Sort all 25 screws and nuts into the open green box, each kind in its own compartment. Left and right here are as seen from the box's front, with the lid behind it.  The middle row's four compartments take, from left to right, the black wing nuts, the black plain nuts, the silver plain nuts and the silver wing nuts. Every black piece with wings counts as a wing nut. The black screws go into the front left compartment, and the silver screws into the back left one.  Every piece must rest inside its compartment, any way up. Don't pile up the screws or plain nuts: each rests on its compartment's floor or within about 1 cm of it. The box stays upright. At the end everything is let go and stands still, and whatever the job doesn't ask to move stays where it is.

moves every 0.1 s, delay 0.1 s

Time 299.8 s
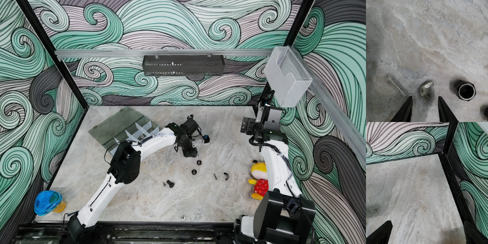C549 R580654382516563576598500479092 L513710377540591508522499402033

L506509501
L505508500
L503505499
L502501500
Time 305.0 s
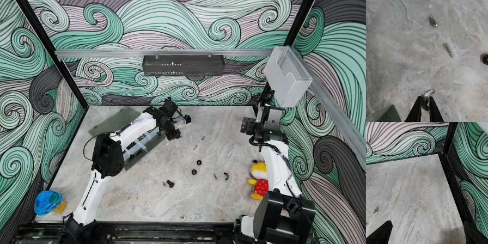C549 R580654382516563576598500479092 L490693394540590518540501408011

L463480516501491499491
L461481518501491499491
L462480519502491499491
L459480521501490499491
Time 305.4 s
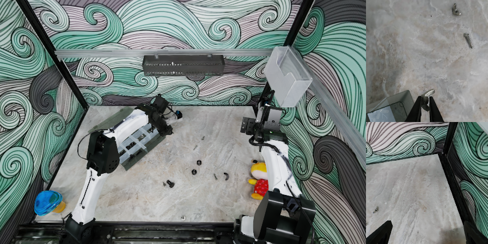C549 R580654382516563576598500479092 L479693400538590521548500412010

L466480516501492499491
L463480518501491499491
L463479520502491499491
L463480521502491499491
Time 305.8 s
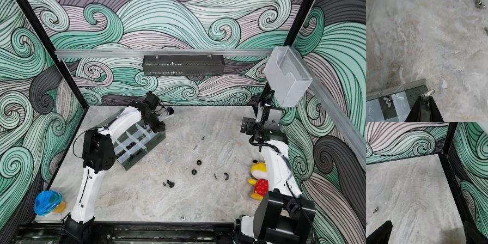C549 R580654382516563576598500479092 L468692406536590524556500417010

L466483518501492499491
L471494514500494500491
L478505508498495501491
L483512505497497501491
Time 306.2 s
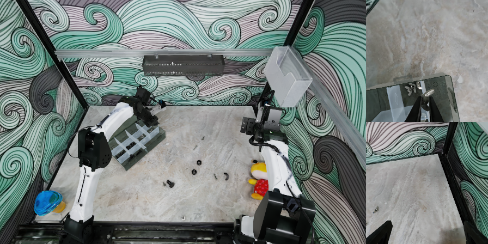C549 R580654382516563576598500479092 L459688412535589529561501421010

L486514504496497501491
L487513504497498501491
L487509505498497501491
L486506505499497501491
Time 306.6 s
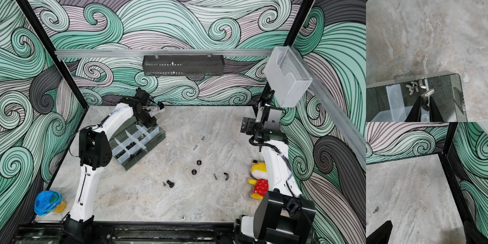C549 R580654382516563576598500479092 L457693413533591526563500422010

L487505505
L488506505499498501491
L488507505
L490506505
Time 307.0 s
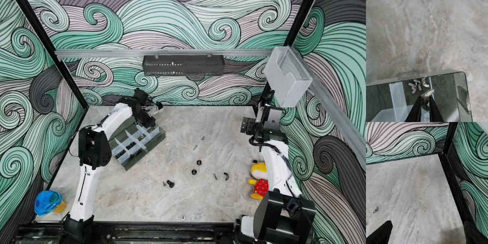C549 R580654382516563576598500479092 L455693413533591526564499423010

L492503504
L493499504
L493498504
L494498504
